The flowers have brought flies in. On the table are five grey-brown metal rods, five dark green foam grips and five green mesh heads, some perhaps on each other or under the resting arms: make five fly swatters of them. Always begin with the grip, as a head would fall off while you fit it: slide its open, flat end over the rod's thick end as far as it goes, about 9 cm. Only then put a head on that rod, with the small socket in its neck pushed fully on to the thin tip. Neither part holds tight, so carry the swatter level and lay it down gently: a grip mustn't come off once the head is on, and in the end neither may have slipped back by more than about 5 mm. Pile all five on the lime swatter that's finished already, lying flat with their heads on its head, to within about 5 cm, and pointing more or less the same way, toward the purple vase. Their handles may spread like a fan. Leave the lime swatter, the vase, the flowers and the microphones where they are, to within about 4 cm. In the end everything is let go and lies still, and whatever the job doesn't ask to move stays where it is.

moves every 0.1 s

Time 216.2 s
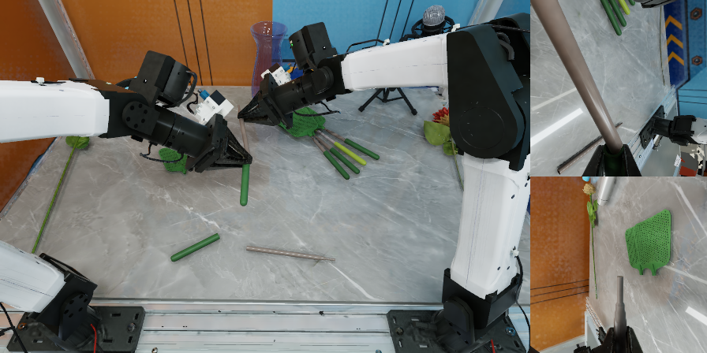C547 R487597386415551512552585507009 L492598352581558510559423477013

L504495500
L505494499
L505493499
L506492499
L505493499499499498500
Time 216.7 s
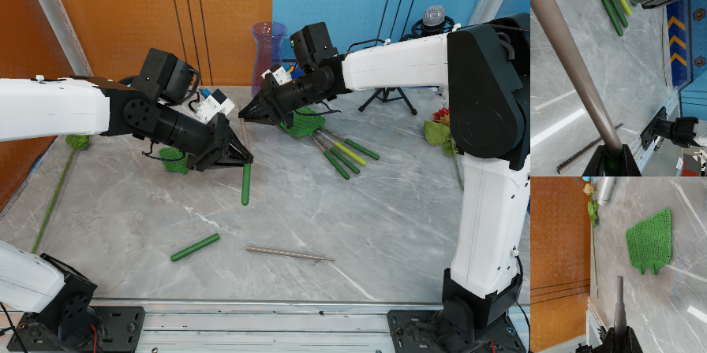C547 R487597386414550511551586506009 L492598352579560511561424477013

L505493499498498498500
L504493500494495497500
L504493501490492496500
L502494502486490495500
L501496504484489495500
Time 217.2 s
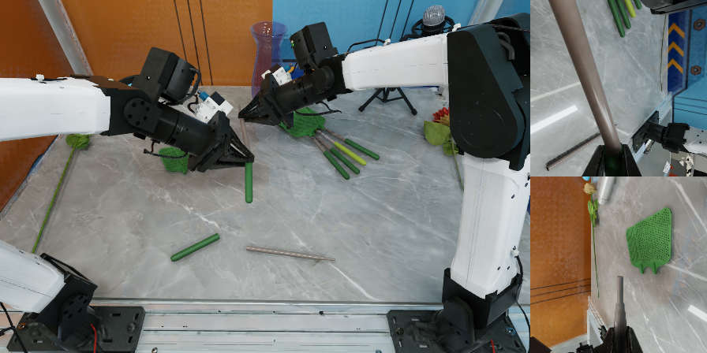C547 R487597386414550511551586506009 L493598352579560511561421489013

L500497505486490495500
L499497505489492496500
L499497505493494497500
L499497505496496498500
L499497505498497498500
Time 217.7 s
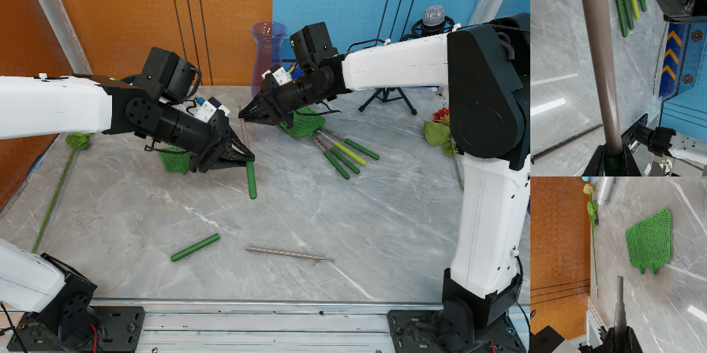C547 R488597386414550511551586506009 L493598352580559510559420501013

L499497504499497498500
L499497504499498498500
L499497504
L499498504
L499497503
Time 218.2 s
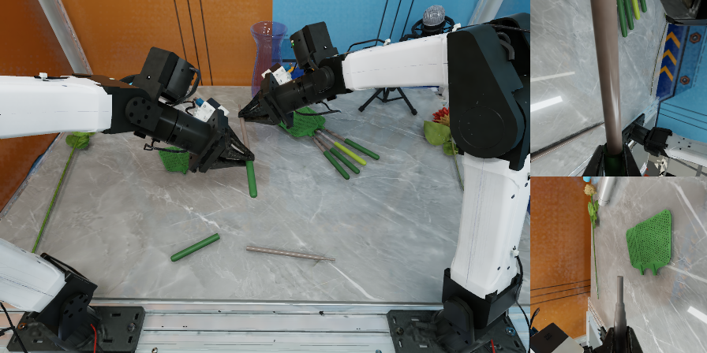C547 R487597387414550512551586506009 L493598353580559509558419505013

L500498503
L500498503
L500498503
R501501499 L500498503
R501502498 L500498502
R501502498 L500498502
R501502498 L500498502
R501502498 L500498502
R501502498 L500498502
R501502498 L500498502
R501502498 L500499502
R501502498 L500499502
R501502498 L500498502
R501502498 L500499497499498500500
R500502498 L501500492496496499500
R501502499 L501500489496496499500
R501502498 L501500486497497499500
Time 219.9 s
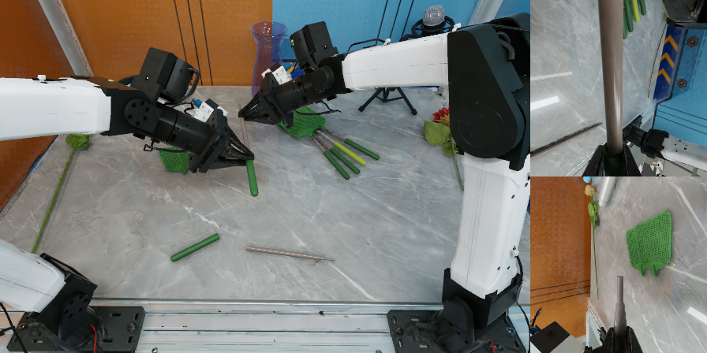C547 R487597387414550512551586507009 L493597353581558511557418508013

R500501499 L502500482
L502501479
R499498502 L503503477
R499497503 L503504476497501501500
R499496504 L503505477496502501500
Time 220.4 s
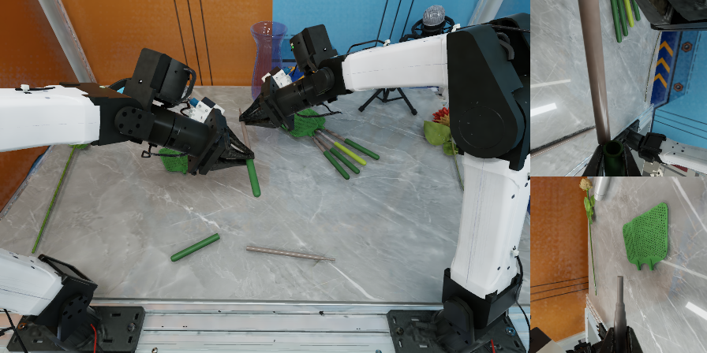C547 R488599385415552509552585506009 L493594352581556518556417505013

R499495505 L503509478494503501500
R499493507502502502492 L500517479490504503500
R499493508502502502492 L499522479487504504500
R499493508502502502492 L498524481487505505500
R499493507502502502492 L499524484487505505500
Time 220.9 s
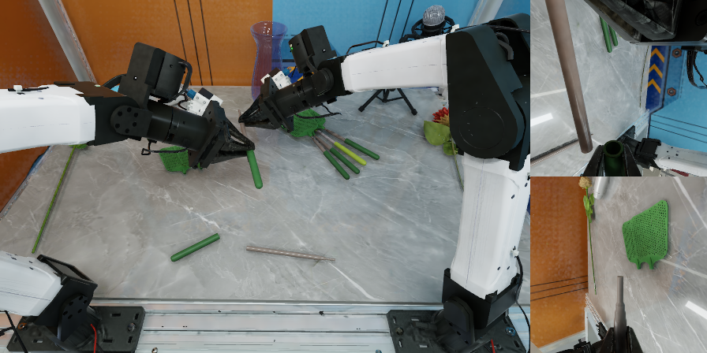C547 R488599385415552509552585506009 L493592354582553522554416503013

R499494506 L500522482487506505500
R499495504 L502518478488507504500
R500497503 L502516475488507503500
R500497502 L502518474488507503500
R500498502 L502518473488507503500
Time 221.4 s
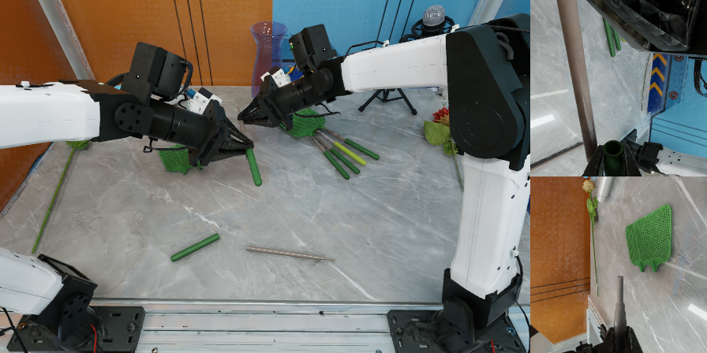C547 R487598386414550510551586506009 L493593356581554522555416504013

R500498501 L502518473488507503500
R500498501 L501518474488506504500
L500517478489505504500
L498516483491503504500
L496514489493501504500
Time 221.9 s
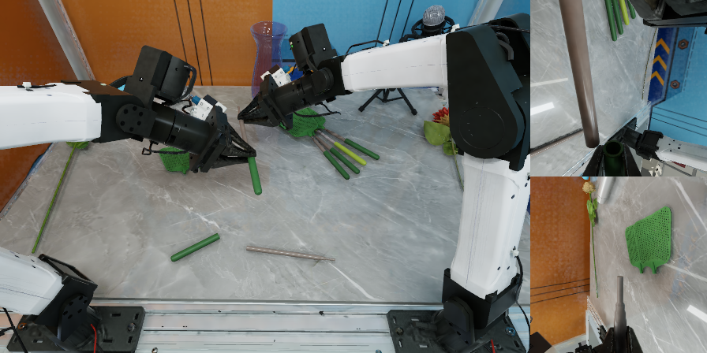C547 R487598386414550511551586506009 L494595351582556514555417506013

L496513492494500504500
L497507496497500502500
L499503499
hold
L501498502
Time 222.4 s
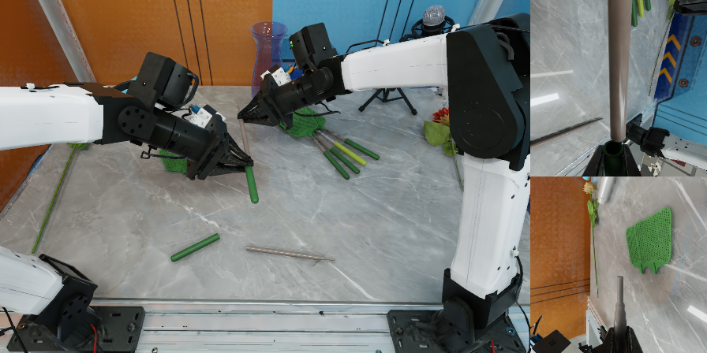C547 R487597386414550511551586506009 L493598349580559511558419510013

L501498502
L501498503
L501498502
L501498502
L500498502
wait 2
